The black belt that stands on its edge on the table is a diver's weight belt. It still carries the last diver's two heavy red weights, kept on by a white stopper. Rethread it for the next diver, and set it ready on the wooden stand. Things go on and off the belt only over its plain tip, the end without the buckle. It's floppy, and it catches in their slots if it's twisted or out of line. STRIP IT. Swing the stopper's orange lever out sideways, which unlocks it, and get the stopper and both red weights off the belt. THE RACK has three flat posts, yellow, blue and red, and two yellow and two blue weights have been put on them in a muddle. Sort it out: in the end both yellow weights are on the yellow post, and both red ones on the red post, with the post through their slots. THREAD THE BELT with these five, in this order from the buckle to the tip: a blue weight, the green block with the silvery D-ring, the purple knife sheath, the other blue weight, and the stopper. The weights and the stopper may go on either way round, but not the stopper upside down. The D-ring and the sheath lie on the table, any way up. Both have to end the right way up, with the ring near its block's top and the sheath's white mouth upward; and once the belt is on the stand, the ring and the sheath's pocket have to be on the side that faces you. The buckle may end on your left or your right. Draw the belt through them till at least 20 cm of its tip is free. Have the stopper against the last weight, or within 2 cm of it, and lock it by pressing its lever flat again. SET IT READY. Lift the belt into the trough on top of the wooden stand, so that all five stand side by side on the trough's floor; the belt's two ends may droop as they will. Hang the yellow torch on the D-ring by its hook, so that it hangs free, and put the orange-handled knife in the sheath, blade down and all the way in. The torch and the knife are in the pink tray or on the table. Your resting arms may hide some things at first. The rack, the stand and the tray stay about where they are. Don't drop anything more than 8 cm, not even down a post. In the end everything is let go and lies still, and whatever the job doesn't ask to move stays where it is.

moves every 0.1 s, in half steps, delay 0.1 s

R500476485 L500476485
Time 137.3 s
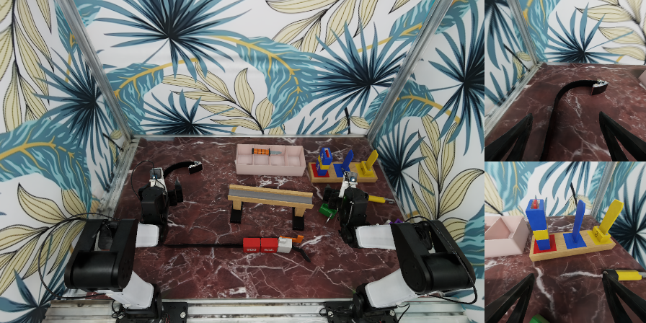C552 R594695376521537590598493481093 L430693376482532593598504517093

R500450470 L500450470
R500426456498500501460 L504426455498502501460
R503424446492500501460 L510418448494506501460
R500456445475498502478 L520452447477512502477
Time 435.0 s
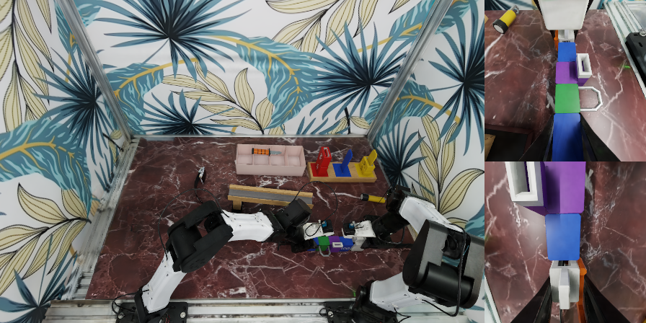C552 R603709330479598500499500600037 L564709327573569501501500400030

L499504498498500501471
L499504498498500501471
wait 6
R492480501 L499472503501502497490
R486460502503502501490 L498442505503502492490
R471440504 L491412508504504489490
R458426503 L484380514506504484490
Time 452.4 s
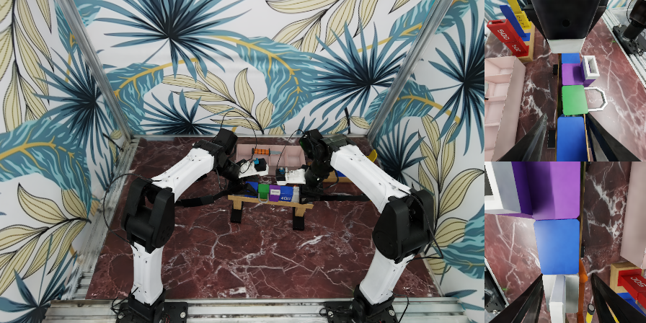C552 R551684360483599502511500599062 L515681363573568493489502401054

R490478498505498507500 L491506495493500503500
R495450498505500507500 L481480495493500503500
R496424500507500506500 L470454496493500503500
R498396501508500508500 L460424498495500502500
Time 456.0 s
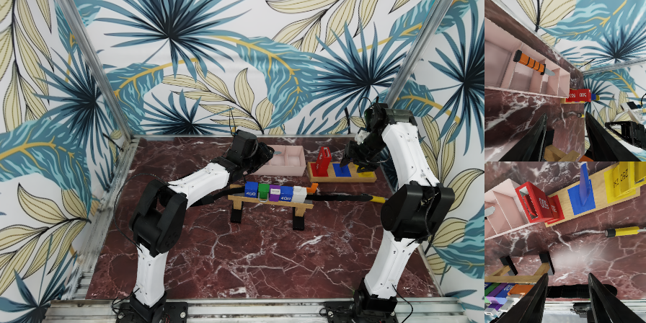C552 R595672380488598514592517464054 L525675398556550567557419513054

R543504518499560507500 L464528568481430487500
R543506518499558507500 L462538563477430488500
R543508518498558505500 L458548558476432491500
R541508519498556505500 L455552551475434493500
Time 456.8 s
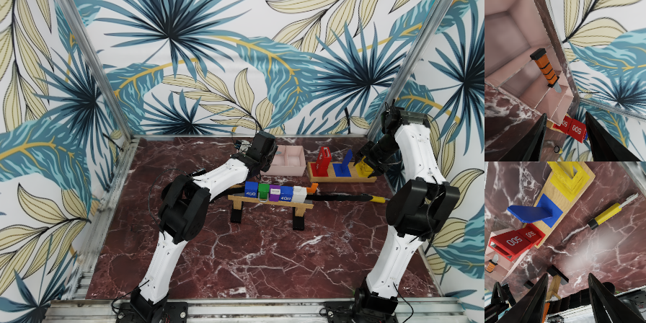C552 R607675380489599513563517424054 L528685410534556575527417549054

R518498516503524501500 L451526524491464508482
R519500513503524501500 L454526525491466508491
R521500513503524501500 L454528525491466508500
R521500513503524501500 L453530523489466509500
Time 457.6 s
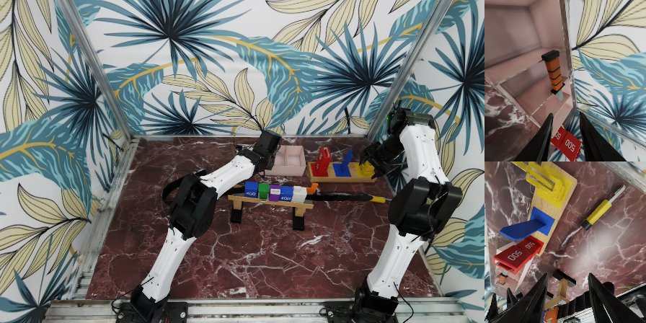C552 R610676380490599513550516415054 L529688413527561575515421559037

R505498515504506498500 L451514513498482516500
R505498515505504498500 L453512512498484516500
R505496515505504498500 L454510514500484515500
R504496514505504498500 L456510515500484515500
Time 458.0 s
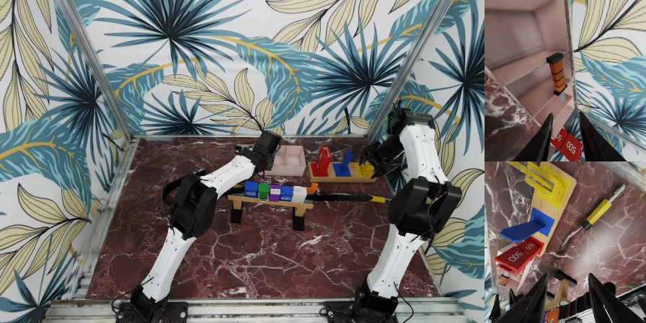C552 R610676381490599513548517414054 L527689412524563574515422561037

R502496510 L466506513501488513500
R501498508 L475504509501492508500
L483500505502494504500
L489498505
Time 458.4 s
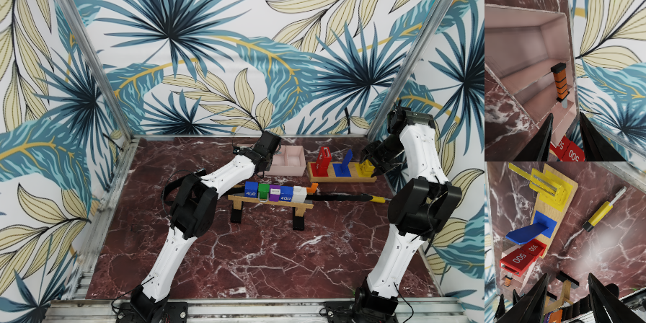C552 R611675382490598515547518414054 L525690413518563575516423561037

L493500503
hold
hold
R516506497497514503500 L504510505496494495500
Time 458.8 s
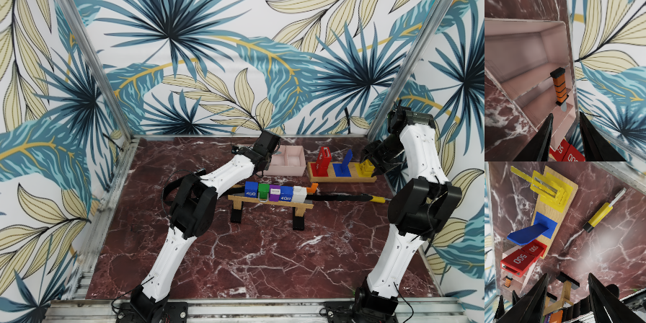C552 R611675382491598515547518414054 L523690414516563576515422561037

R529508496495530504500 L505518511490484493500
R540512496494544507500 L505518511492486492500
R547514492492552508500 L502514504494490496500
R548512490492556508500 L497512493495494498500
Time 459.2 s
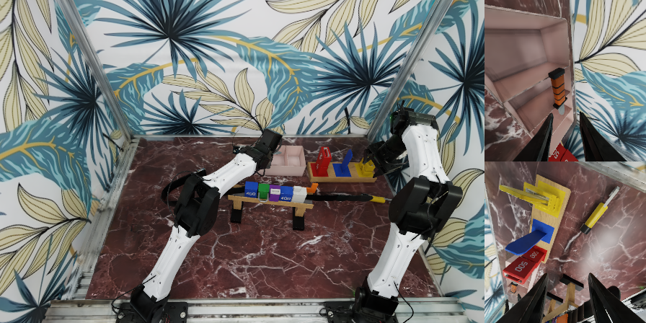C552 R616677382491599515532517407054 L524692416514564575510423564037

R546512491492556508500 L500506496
R545514487492556508500 L503504497
R545516487492556508500 L503504497
R540540482490550507500 L503502497
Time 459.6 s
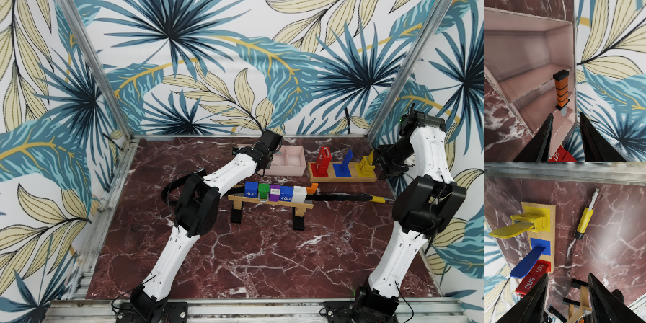C552 R623679381492599514505514401054 L523692415513565575509424564037

R536564482486544508500 L504502498
R523564483486530508500
R512570484487520506500
R507566486489510505500
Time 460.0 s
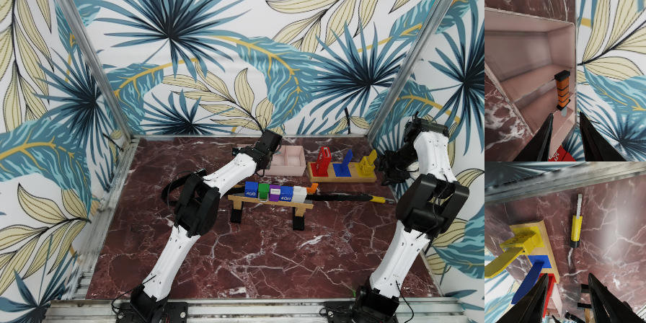C552 R627687380491599510487509401054 L523692415513565575508424565037

R502564484489506505500
R506550489493504503500
R505546487493504503500
R505542487493502503500 L503496501
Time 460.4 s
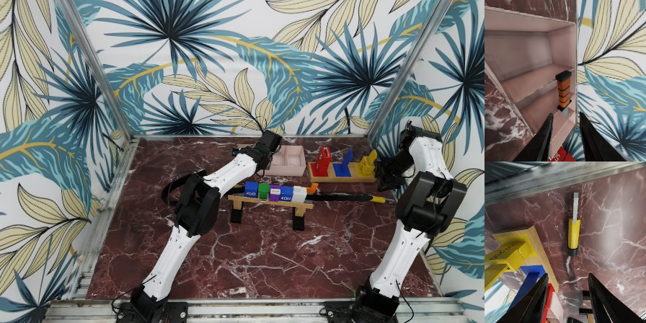C552 R627694379490599507485506401054 L523693415512565575508424565037

R502538486491502504500
R502534484491502504500
R501532482491502504500
R500530480491502504500
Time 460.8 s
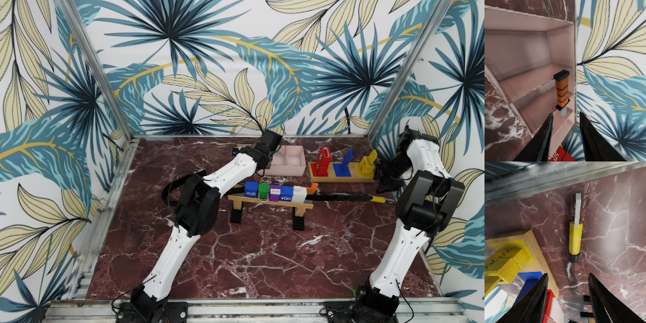C552 R628699379490599506485505401054 L523692415513565575508424565037

R500530480491502504500
R500530480491502504500
R500524480493502503500
R500518480493502503500
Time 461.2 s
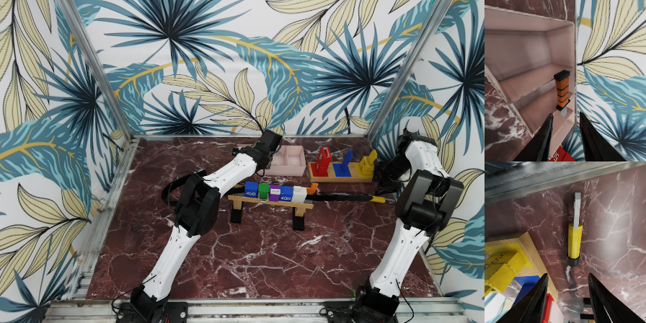C552 R628701379489599505485504401054 L523692415513565575508424565037

R501514482493502503500
R499510483493502503500
R499510483493502503500
R499510483495502502500
R499510483495502502500
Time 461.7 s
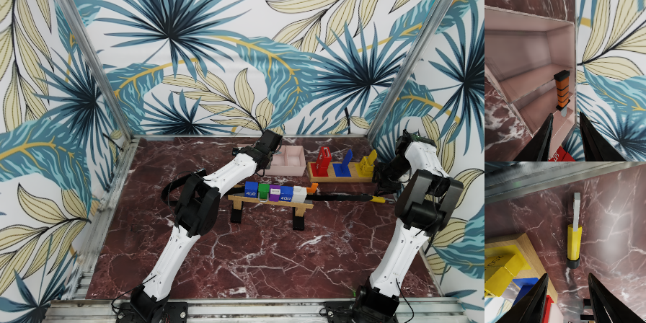C552 R628702379489599505485503401054 L523692415513565575508424565037

R498508486
R499500494
R499498498
hold
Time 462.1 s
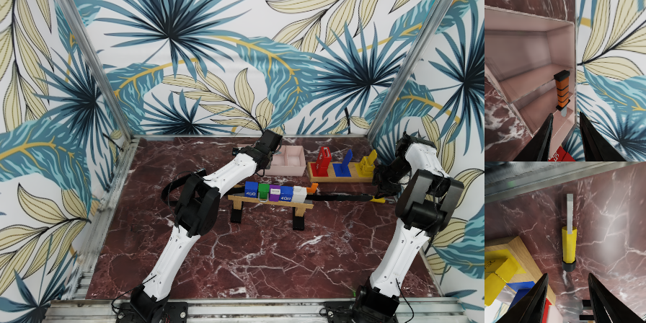C552 R628703377488599503484501401054 L523692415513565575508424565037

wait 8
R497518499 L499514512499502498500
R497540499498500501500 L500526524498502496500
R497550503 L504534533498504495500
R502548514 L505534537499504494500
R503538516 L502520525499506494500
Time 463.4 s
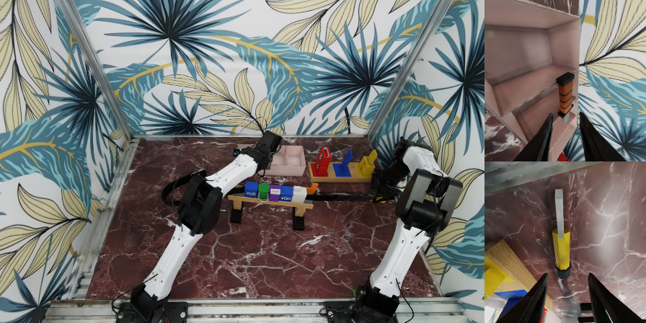C552 R627709375487599500483498401054 L524698419513566574507425565037

R500540515 L506510519500506496500
R500536515 L512500517500506496500
R499536513 L513498519502506495500
R499530513 L508508514
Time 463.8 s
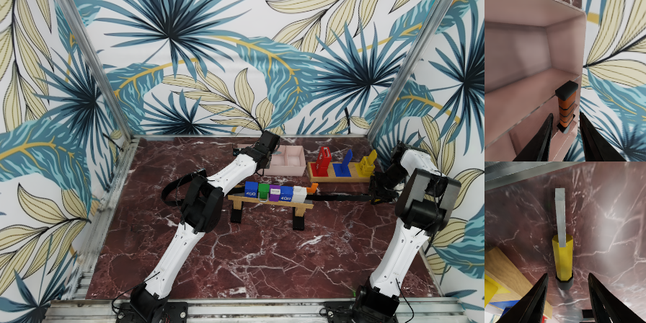C552 R628712375488599501483499401054 L524699422514565575506424565037

R499522512 L502516510
R499516512 L503514512
R498514510 L503514512
R497512508 L504510514
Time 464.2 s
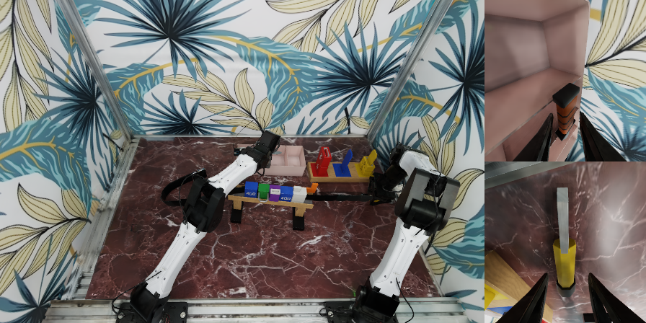C552 R628714376488599502483500401054 L525701424514565575506424565037

R497512508 L504508509
R496512506 L502506505
R498508505 L500504500
R499504503
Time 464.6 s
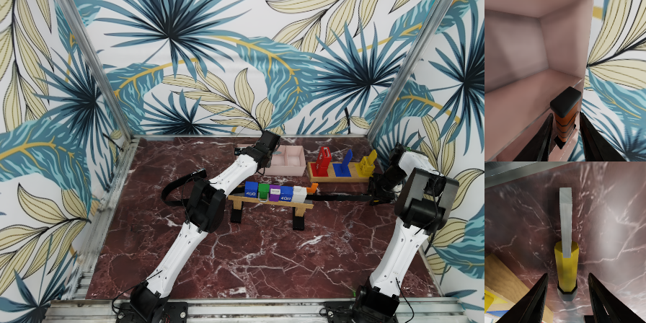C552 R628715376488599502483500401054 L525702425514565575506424565037

hold
hold
hold
hold
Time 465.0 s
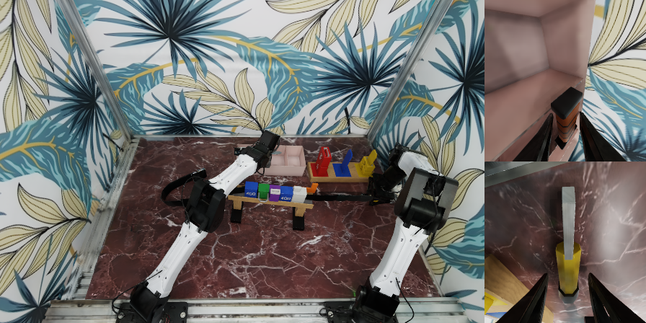C552 R628716377488599502483500401054 L525703425515565574507424565037

hold
hold
hold
hold
